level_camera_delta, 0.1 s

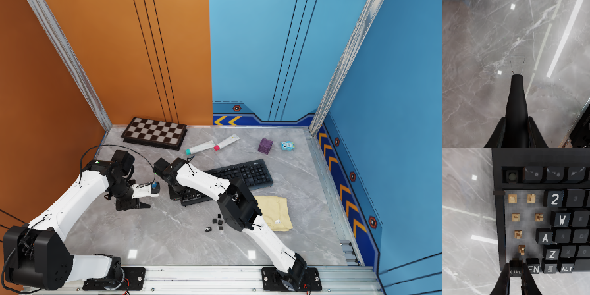R -154 845 427, -1 99 16, 97 -3 26, 14. L -314 758 349, 10 99 3, 24 1 -97, 23. Camera 885, 0 77 64, 100 0 0

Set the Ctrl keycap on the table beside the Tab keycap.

R498469501503500506493 L500500500500500500477
